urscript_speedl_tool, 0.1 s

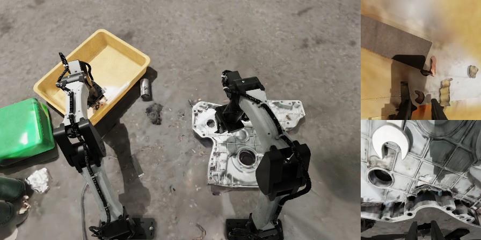R 153 768 280, -19 97 -17, 39 -9 -92, 16. L -372 852 449, -11 97 23, 64 -10 76, 24. Camera 885, 0 92 38, 100 0 0

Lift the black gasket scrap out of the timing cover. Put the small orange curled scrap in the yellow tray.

speedl(in_tool([0.000, 0.000, 0.000, 0.00, 0.00, 0.00]), a=5) # right
rq_move(255) # right
speedl(in_tool([0.003, -0.005, 0.004, 0.00, 0.00, 0.00]), a=5) # left
rq_move(190) # left
